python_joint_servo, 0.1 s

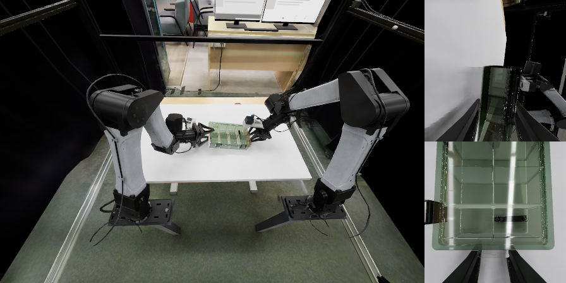R joints 13 113 65 -35 -36 -77, 327 -135 23, -3 59 -80, 100 3 -2, 40. L joints -19 117 31 61 47 -73, 329 65 51, 34 -90 -28, 11 -26 96, 52. Camera -109 81 571, 60 -4 -80, -3 -100 2
right.servo_j([0.222, 1.973, 1.134, -0.610, -0.624, -1.345])
right.gripper.move(0.040)
left.servo_j([-0.334, 2.037, 0.548, 1.070, 0.829, -1.272])
left.gripper.move(0.052)

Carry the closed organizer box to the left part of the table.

right.servo_j([0.237, 1.936, 1.170, -0.689, -0.577, -1.323])
right.gripper.move(0.000)
left.servo_j([-0.324, 2.019, 0.535, 1.101, 0.862, -1.316])
left.gripper.move(0.046)
